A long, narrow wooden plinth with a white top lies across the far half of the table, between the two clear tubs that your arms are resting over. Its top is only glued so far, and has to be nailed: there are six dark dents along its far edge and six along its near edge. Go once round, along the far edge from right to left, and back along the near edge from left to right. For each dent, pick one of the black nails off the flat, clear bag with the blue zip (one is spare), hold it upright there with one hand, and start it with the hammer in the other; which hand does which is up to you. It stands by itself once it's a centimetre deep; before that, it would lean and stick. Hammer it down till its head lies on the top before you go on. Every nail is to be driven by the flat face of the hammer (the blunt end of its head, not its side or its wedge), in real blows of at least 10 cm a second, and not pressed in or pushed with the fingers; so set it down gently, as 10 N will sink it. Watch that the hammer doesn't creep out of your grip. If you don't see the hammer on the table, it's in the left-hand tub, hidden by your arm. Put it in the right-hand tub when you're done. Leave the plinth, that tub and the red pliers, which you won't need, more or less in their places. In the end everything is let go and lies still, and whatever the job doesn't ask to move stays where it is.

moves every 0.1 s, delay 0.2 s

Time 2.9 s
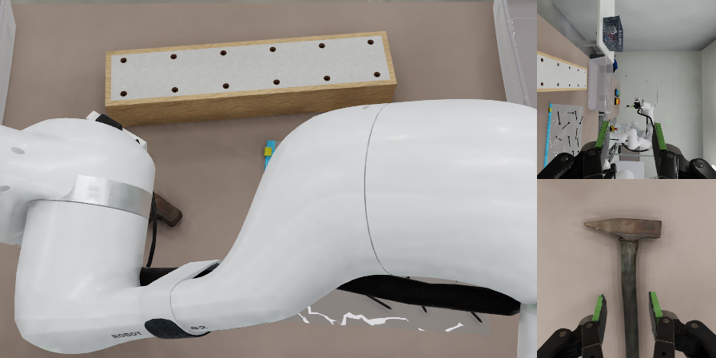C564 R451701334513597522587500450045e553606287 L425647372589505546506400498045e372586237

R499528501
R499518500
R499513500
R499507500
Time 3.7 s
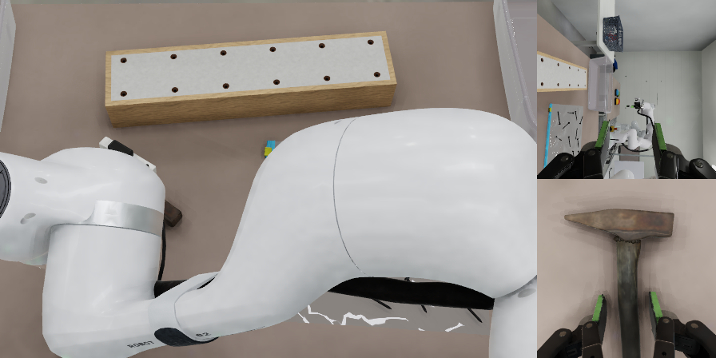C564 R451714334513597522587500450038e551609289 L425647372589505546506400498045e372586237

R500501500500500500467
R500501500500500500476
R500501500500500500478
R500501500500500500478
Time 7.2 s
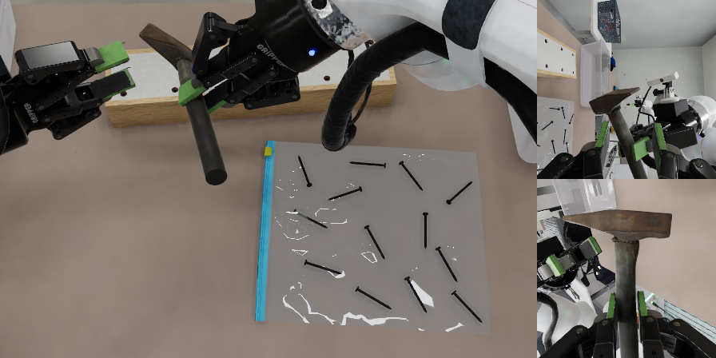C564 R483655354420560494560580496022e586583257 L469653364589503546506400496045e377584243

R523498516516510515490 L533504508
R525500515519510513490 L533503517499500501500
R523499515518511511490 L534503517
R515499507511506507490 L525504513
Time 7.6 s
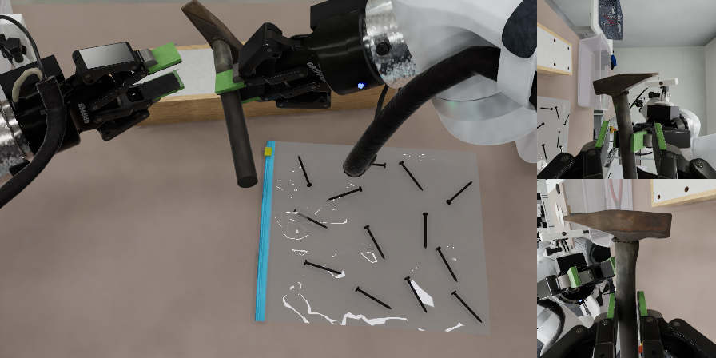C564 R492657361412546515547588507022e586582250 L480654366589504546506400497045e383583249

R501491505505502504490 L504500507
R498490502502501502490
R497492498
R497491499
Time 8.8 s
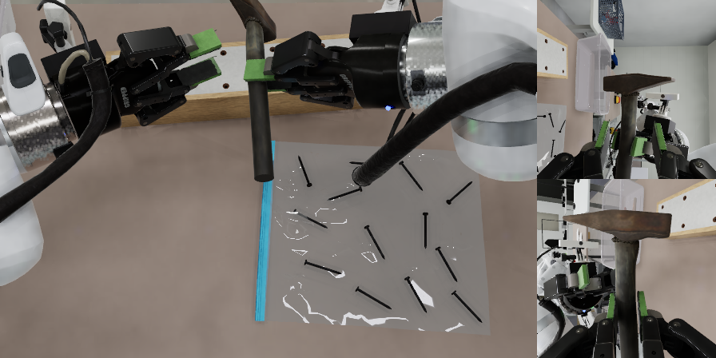C564 R495656362411539524543590512022e586583245 L486655370589505546506400498045e389582255

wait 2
L506501503
L512501506499500499500
L520502512
L525503516499499499500
L523502515
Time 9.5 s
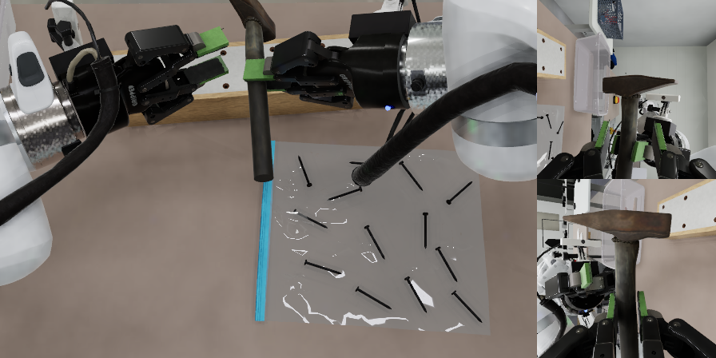C564 R495656362411539524543590512022e586583245 L490655371589504545505400499045e392582257

L520502512500499499500
L512501508
L508501505
L504500502500500500460
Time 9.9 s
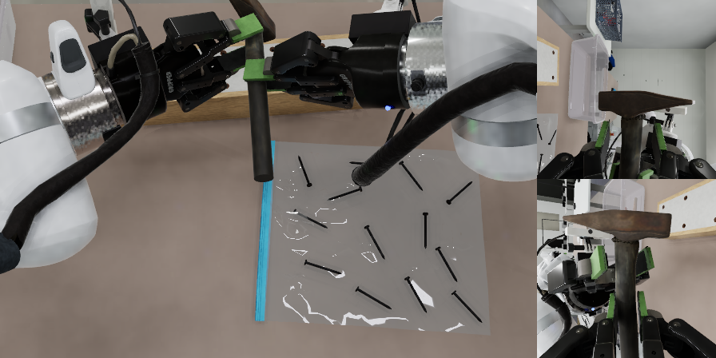C564 R495656362411539524543590512022e586583245 L498656376588503547504400499045e398583263

L502499501500500499460
L501500501500500500460
L501501500500500500466
L500500500500500500475
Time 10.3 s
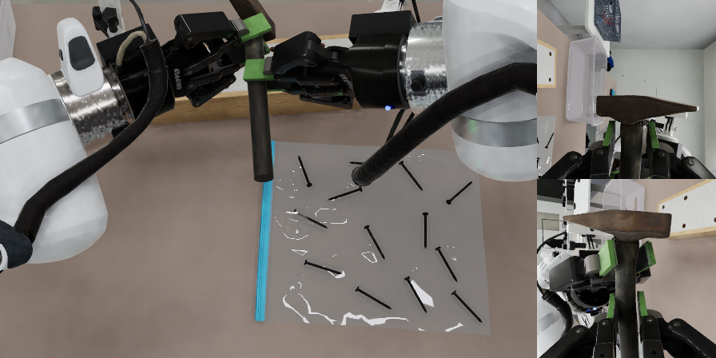C564 R495656362411539524543590512022e586583245 L499656377588502547503400499025e399583264

L500500500500500500477
L500500500500500500477
L500500500500500500477
hold
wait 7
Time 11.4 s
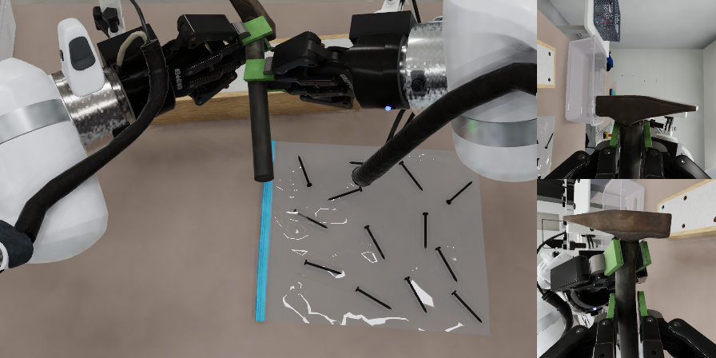C564 R495656362411539524543590512022e586583245 L499656377588502547503400499023e399583264

R500500500500500500524
R500500500500500500524
R500500500500500500524
R501502500500500500515
R501504499500500500507 L500497501
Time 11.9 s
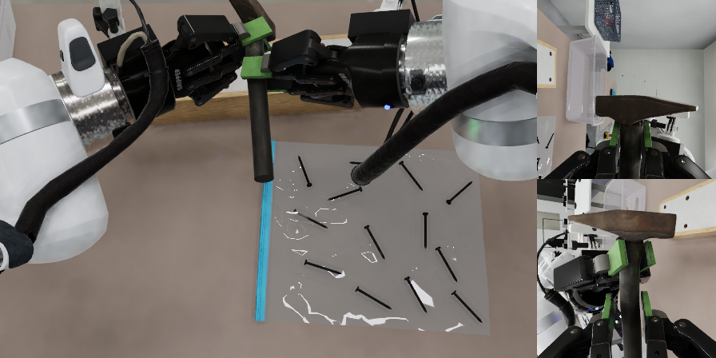C564 R495655363411539524542590513038e586583245 L499657377588503547504400499023e399583264

R501504499 L500496501
R500503500 L500497500
hold
hold
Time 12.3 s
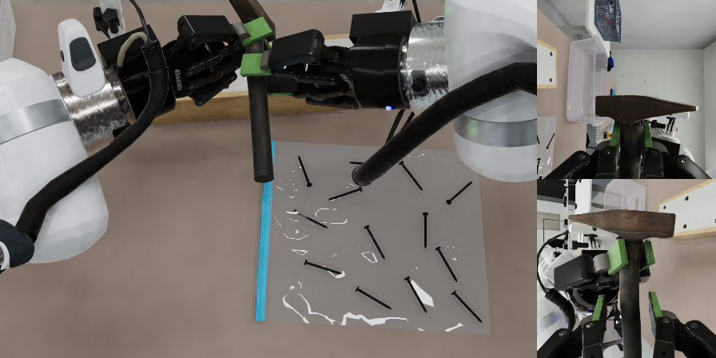C564 R495656362411539524542590513045e586583245 L499656377588502547503400499023e399583264

hold
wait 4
R513494496
R526488493
R546490481498493494500 L509500509
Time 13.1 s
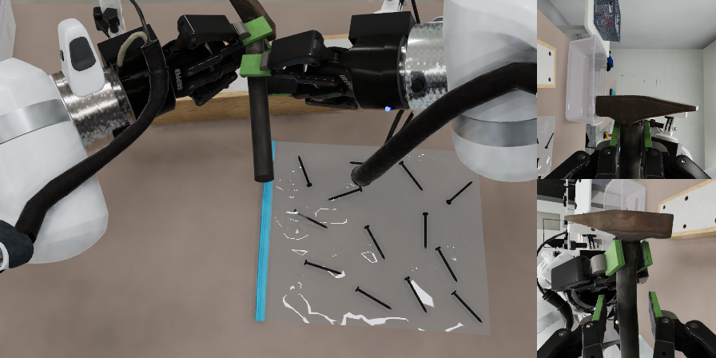C564 R498655362411538525542590513045e587583242 L499656377588502547503400499023e400583264

R555497473496487487500 L519501517
R553517469493481480472 L534504530500506508490
R546532467492479477472 L542508535500512515490
R539543465490477473475 L540515537501515522490
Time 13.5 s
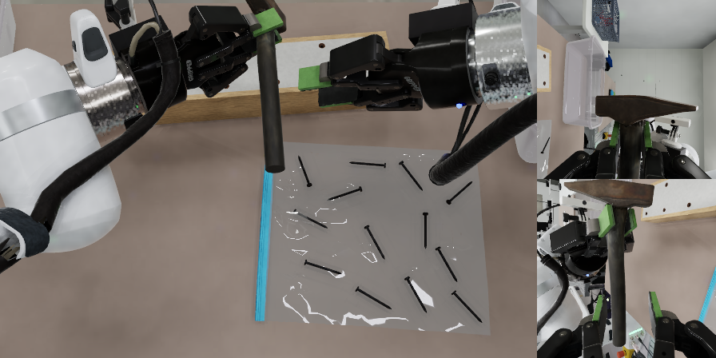C564 R516655353416553509554583518042e588583237 L506657381590505544506400498023e405585269

R541539467491477471485 L536526534502514524490
R543536466491477468494 L528535524502510521490
R543537465492478466500 L523531520503507517490
R543537466494480465500 L513522511502503510490
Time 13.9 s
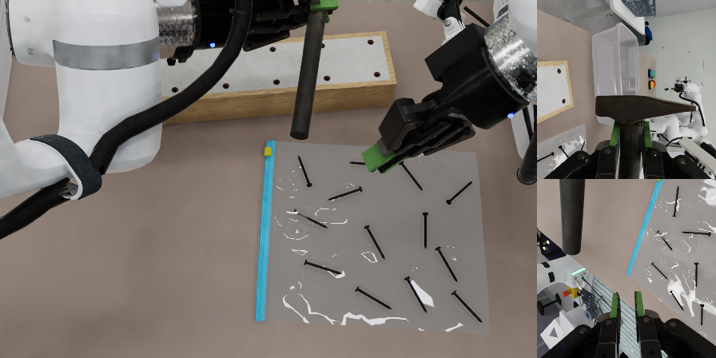C564 R533673338447581476575558531017e588583241 L521666394591533526536407491023e418592281

R543537468496481465500 L508514508501502506490
R542538468498482467500 L503505504
R541541468499484469500 L501502502
R534541476500488477500
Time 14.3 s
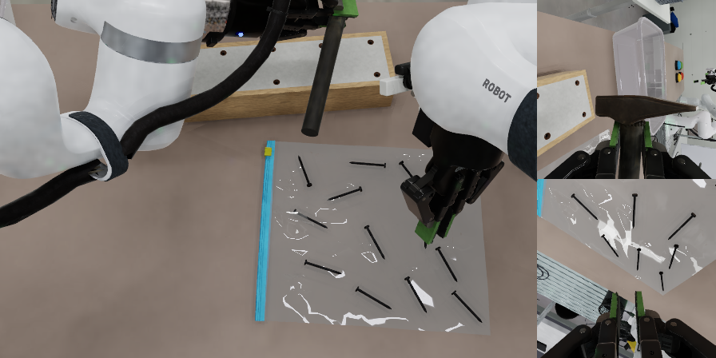C564 R551690322507592461582517554017e586583244 L525673397588541524545412487023e424597286

R525539484501491483500
R515527493501497492500
R509518495501500496500
R505506499
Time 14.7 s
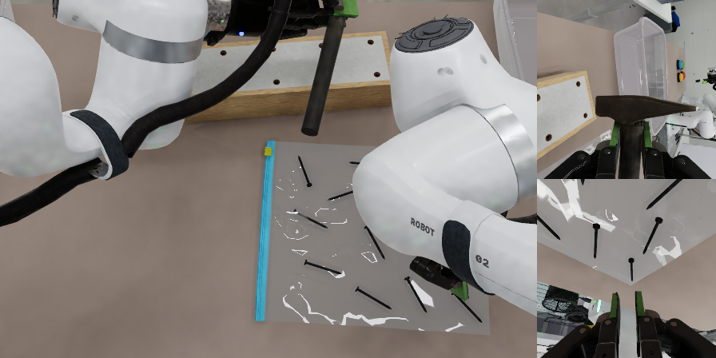C564 R560704315529588463577501563017e584583246 L525673397588541524545412487023e424597286

R504502499
R502500500
R503499500
R503499500
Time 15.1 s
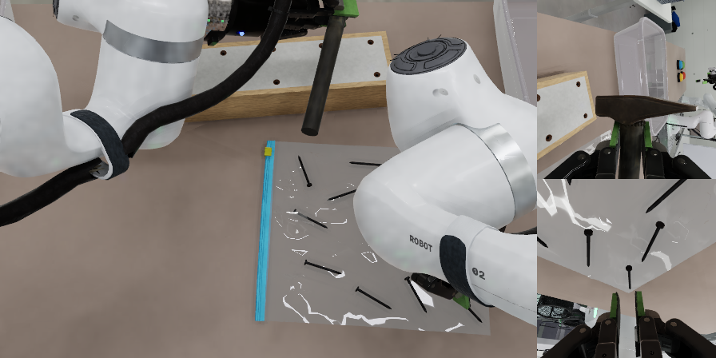C564 R560706315529589464578501563017e584583247 L525673397588541524545412487023e424597286

R502499500
hold
hold
hold
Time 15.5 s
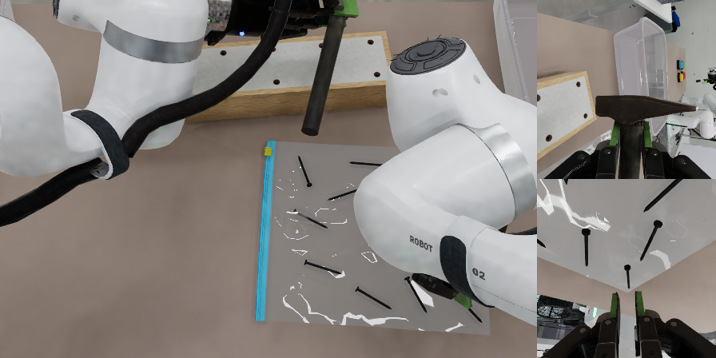C564 R561705315529588464578500563017e584583248 L525673397588541524545412487023e424597286

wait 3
R501509499
R503519498
R502523499
R501519501
R499509502
R499506501
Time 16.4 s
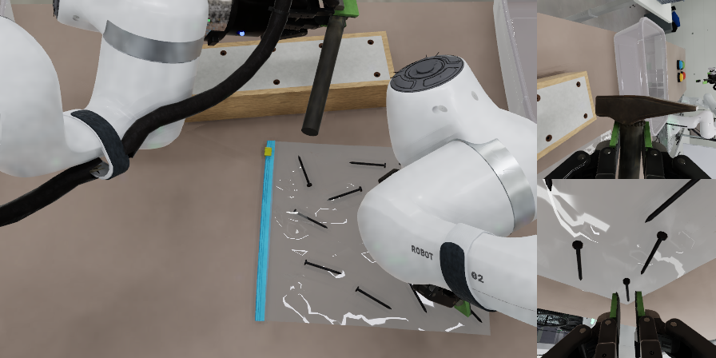C564 R562712315529588463578500563017e584583250 L525673397588541524545412487023e424597286

R499504500500500501482
R500503500500500501482
R500503500500500501486
R500503500500500500495
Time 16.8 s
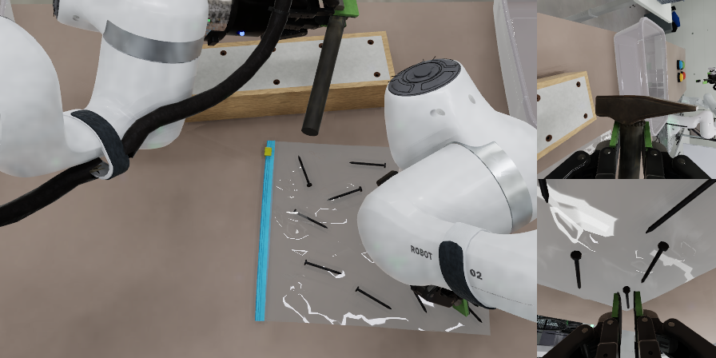C564 R561713315529588463578500563005e585583252 L525673397588541524545412487023e424597286

R500502500
R500502500
R500502500
R500502500
R500502500
R500502500
R500502500
R500502500
R500502500
R500502500
R500502500
R500502500
R500502500
R500487500
R500471500500500501498
R497446507496497512498
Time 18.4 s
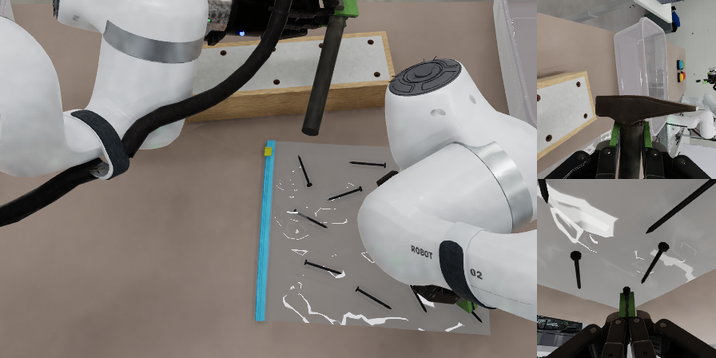C564 R562713315529588464578500563002e585583249 L525673398588541524545412487023e424597286

R494434512494494523498
R492446534494493532498
R490463550496491535498
R485481563500491537498
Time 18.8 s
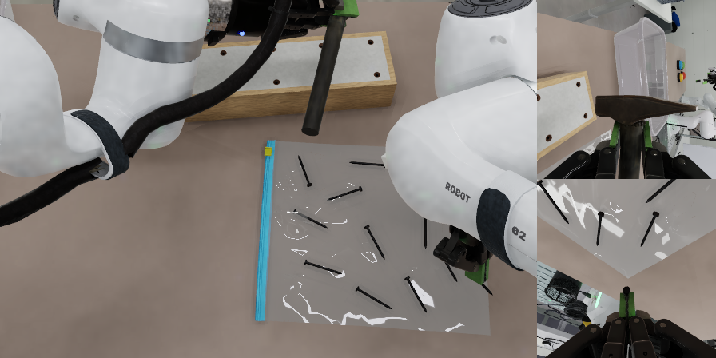C564 R560690322506592461569524568002e587583245 L525673398588541524545412487023e424597286

R485484566504492538498
R484486565511493537498
R484488564515494536498
R484492566520497533498
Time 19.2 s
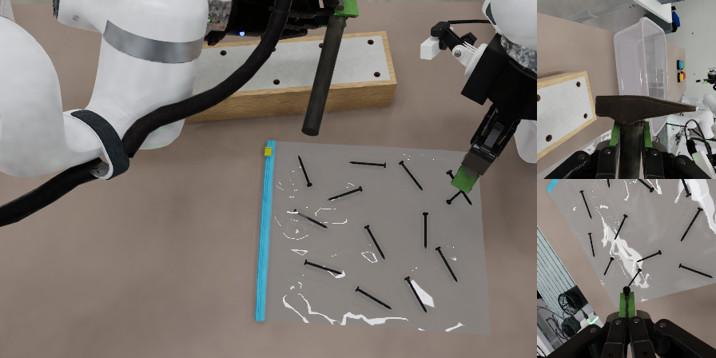C564 R555684349461586466539549578002e593583261 L525673398588541524545412487023e424597286

R485493567522499531498
R484494567525501526498
R484495567526502522498
R482500568526505517498
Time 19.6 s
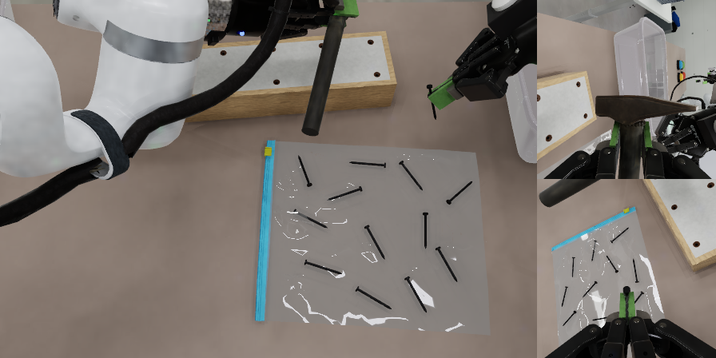C564 R550682377428568490519533593002e598586275 L525673398588541524545412487023e424597286

R480502567524506513498
R476512551518505508498
R473519534512503505498
R478518516506501502498 L512507497500498499490
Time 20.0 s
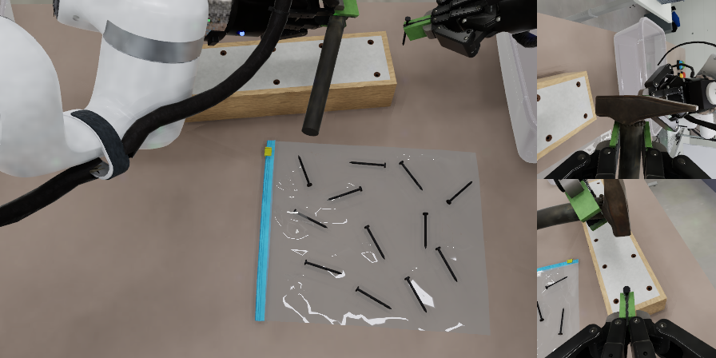C564 R544685403417553517523505597002e599591288 L525673398588541524545412487023e425597286

R485511508 L524514494500497498490
R494500503 L521513494
R497496502 L507504499
R498496501 L494494504
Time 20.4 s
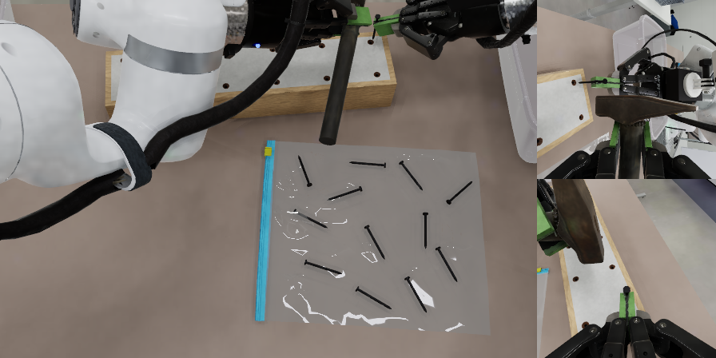C564 R538692407417551520524500597002e599595294 L533678395588540526544411488023e427598286

R498496501 L496497501
R498496501 L501502497
R498496501
R498496500 L499498502
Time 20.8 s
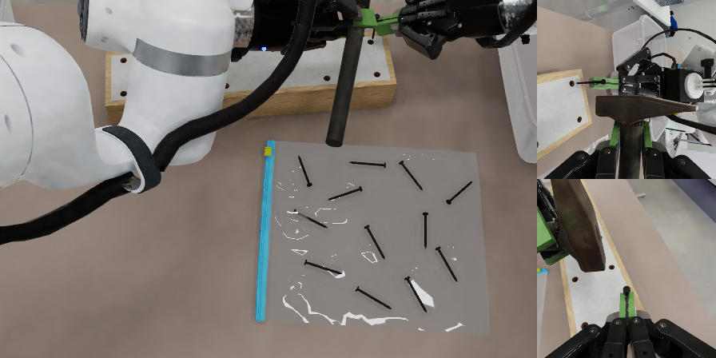C564 R538692408417551520524500597002e599595294 L531677396588540526544411488023e427599287

R498498500
hold
hold
hold
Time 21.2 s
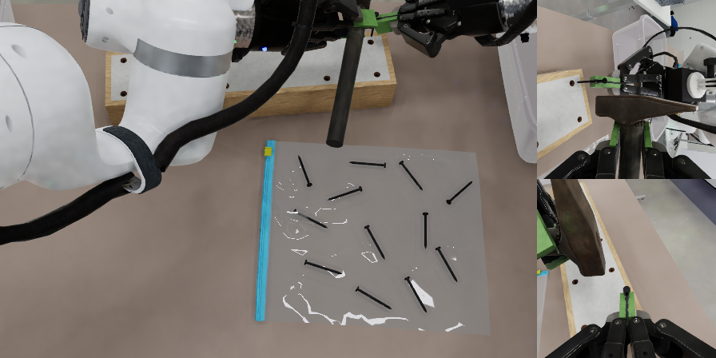C564 R537692408416551520523500597002e599595294 L531677396588540526544411488023e428599287

hold
R501502499 L503498503500501501490
R501505499 L507497506500502503490
R501508499 L518497511
R500509500 L526500514
R500508501 L523504512
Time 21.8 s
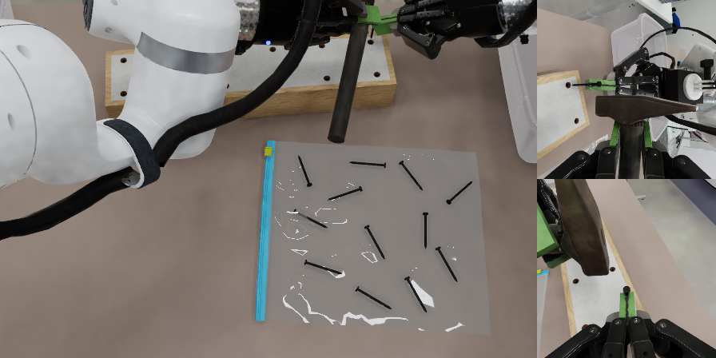C564 R537693407416551520523500597002e599595295 L534675398588542524546412487023e429601288

R500506501 L515506510
R500504501 L504503506
R500503501 L501501503
R500502500
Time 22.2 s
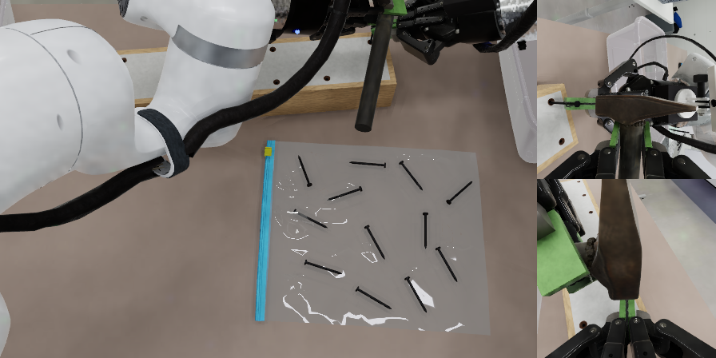C564 R538695407416551520523500597002e599595296 L541677402587542525546412487023e433605291

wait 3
R500502500 L492515502
R500502500 L484530504
R500503500 L495512502
R500504500 L513480498
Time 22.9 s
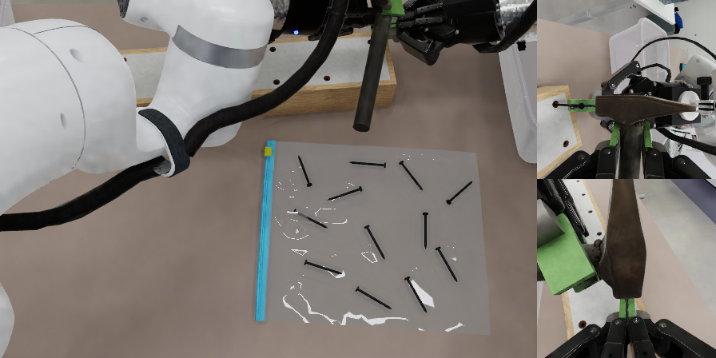C564 R538695407416551520523500597002e599596296 L538682402587543525547412487023e434605291

L515479496
L505492498
R500502500 L487522504
R500503500 L482532506
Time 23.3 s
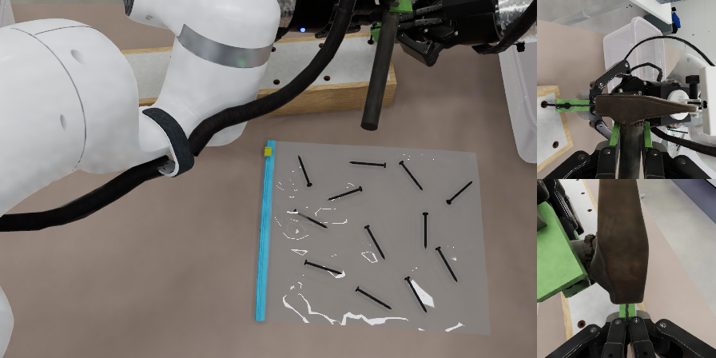C564 R538696407416551520524500597002e599596296 L541677401587542525546412487023e433606292

R500504500 L497509501
R500504500 L513481497
L514479496
L504492498
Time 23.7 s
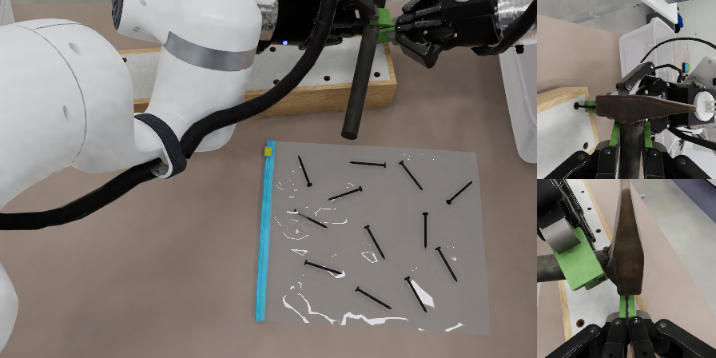C564 R538697407416551520523500597002e599596297 L540681402588542524546412487023e433607293

L495507502
L498502502
L502497500
hold
